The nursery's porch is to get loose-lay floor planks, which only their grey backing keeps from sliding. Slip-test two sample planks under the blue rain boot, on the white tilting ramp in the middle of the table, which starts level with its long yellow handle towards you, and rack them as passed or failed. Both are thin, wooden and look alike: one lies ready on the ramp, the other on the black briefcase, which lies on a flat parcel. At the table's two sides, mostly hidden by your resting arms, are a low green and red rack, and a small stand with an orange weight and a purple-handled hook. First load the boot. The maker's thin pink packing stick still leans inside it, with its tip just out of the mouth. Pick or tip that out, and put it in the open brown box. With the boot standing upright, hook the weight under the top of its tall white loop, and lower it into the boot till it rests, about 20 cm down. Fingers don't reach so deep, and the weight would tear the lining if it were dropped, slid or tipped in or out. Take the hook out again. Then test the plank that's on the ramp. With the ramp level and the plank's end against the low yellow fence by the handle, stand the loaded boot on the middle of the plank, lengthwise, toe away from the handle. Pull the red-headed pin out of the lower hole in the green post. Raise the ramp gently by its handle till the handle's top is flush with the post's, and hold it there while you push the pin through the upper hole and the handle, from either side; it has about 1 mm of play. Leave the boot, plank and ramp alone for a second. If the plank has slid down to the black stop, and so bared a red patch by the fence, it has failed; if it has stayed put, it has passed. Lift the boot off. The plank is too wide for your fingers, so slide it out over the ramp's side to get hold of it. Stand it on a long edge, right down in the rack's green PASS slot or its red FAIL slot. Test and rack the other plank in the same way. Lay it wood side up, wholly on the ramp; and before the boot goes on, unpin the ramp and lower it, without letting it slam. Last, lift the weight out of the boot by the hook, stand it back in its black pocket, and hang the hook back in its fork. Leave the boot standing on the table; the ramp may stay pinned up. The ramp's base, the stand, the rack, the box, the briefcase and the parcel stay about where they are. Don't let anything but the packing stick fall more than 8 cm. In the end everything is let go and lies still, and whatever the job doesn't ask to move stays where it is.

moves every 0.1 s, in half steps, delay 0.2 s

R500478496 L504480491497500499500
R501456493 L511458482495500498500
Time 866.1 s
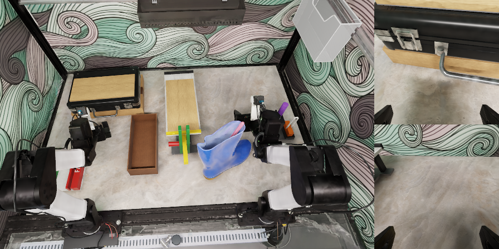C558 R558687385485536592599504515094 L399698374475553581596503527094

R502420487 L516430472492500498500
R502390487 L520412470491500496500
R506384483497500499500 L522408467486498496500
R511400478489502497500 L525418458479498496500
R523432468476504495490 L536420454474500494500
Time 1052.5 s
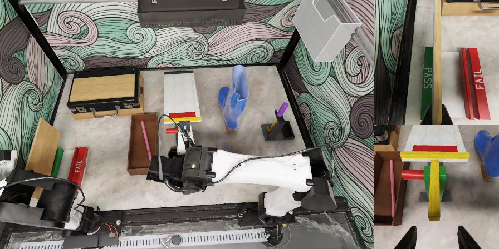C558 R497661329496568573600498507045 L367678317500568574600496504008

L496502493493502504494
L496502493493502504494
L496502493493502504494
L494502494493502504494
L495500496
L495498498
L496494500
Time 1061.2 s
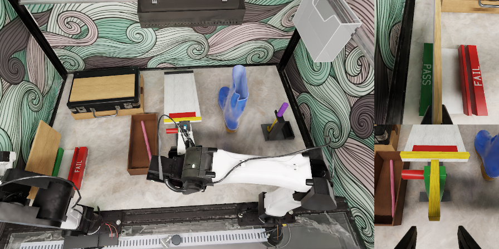C558 R497661329496568573600498507045 L367679316502569572600493504008

L488500500501500506494
L488500500499500507494
L487500501499500507494
L487500501499500507494
L486500499499500507494
L486500499499500507494
L486500499499500507494
L487500498499500507494
L487500498499500507494
L488500500499500507494
L488500500499500507494
L488500500499500507494
L490500499499500507494
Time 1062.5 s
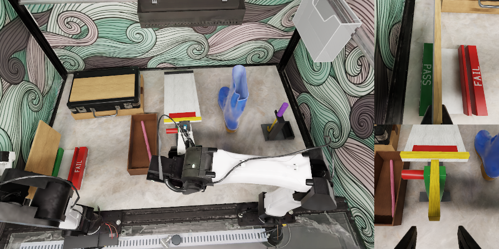C558 R497661329496568573600498507045 L366679316502569572600493504008

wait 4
L497500499
L499502498
L499504498
L499506498
L499508498
L499510498
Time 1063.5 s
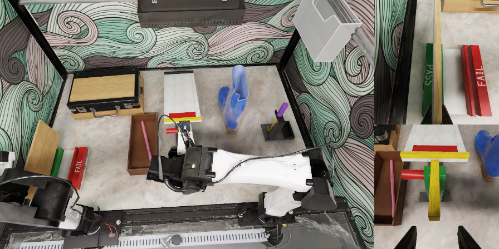C558 R497661329496568573600498507045 L365679316501569573600495504008

L502512499498500505494
L502512499498500505494
L504510500499500507494
L504508500498500505494
L504510500497500506494
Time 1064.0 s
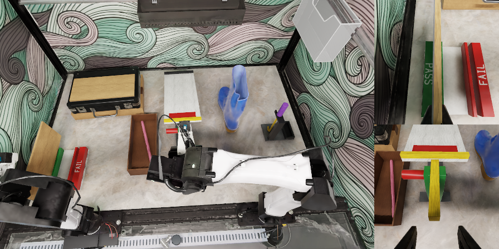C558 R497661329496568573600498507045 L366682316500569572600497503008

L503514501496500505494
L503516501493498504494
L501518502492498502494
L500512500494498501494
L500514500496496500494
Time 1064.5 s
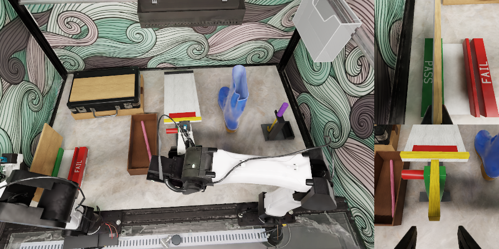C558 R497661329496568573600498507045 L367684316497571571600501503008

L500516500494496501494
L500514500494498501494
L500508500
L497506499
L497506499
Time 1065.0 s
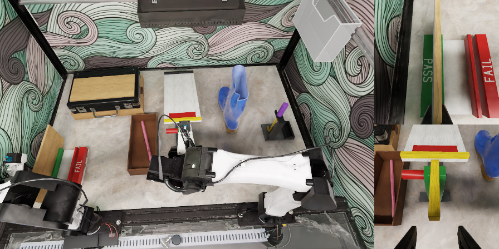C558 R497661329496568573600498507045 L367686316496572569600502503008

L497506499
L499506498
L499506498
L499506498
L499506498
L499506498
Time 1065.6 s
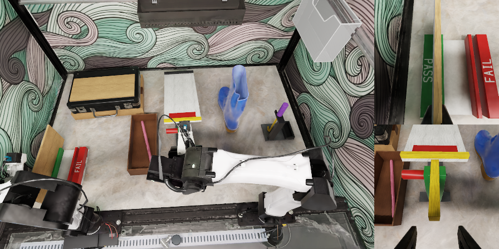C558 R497661329496568573600498507045 L367686316496572569600502503008

L499506498
L499506498497500499526
L499506498497500499526
L503508498498500497520
L512508498497500490500
L517508497499500489500
L517506497499500489500
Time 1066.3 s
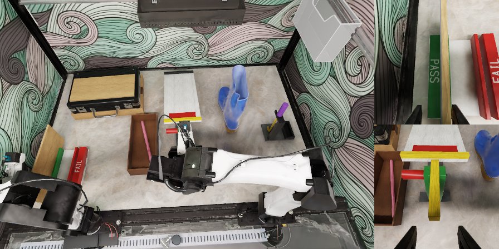C558 R497661329496568573600498507045 L365686316493572569600506504032

L516480496500498491500
L512454493499498494500
L510420497
L506392503
L524406526497496499506
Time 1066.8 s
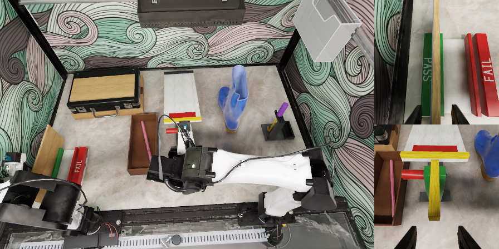C558 R497661329496568573600498507045 L367684316497573568600502503032

L543430547494494494506
L544458549494492490500
L535460549495484491505
L523456553494480494505
L518456552495480498500
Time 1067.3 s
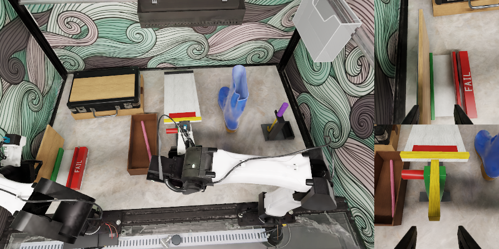C558 R497661329496568573600498507045 L374671323499575566600502499039

L514450557497478502506
L508450560497476502506
L513446568498478504500
L509446573500476504505
L508450576499474503505
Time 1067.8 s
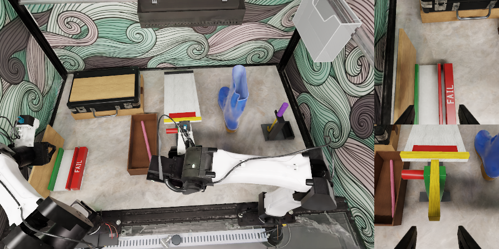C558 R497661329496568573600498507045 L383666334501580560600499500047

L508454578499474503500
L496460562503476505500
L495464567506478506500
L498468574507480505500
L506464591507482505500
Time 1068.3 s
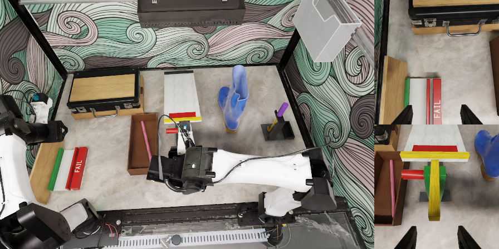C558 R497661329496568573600498507045 L390661348498584555600499505052

L499466576510484506500
L496470578513484507505
L496476583515484506505
L503478599515488506500
L497476584515490506500
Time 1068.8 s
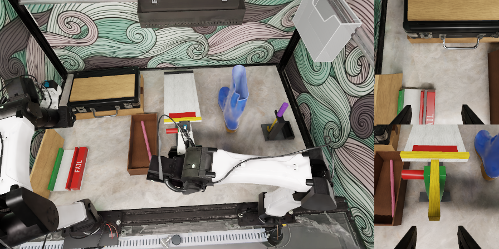C558 R497661329496568573600498507045 L394661359497585552600499507055

L495478585516490505500
L497478592516490505500
L502484605518492504500
L499484588516492505500
L498484586518492504500
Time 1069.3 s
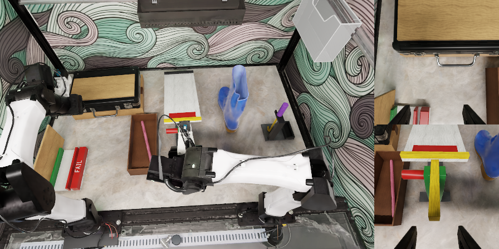C558 R497661329496568573600498507045 L398663373496585552600500508056

L499480592519492505500
L505482610519492505500
L501482591518492504500
L502484589516492505500
L500484590516492505500
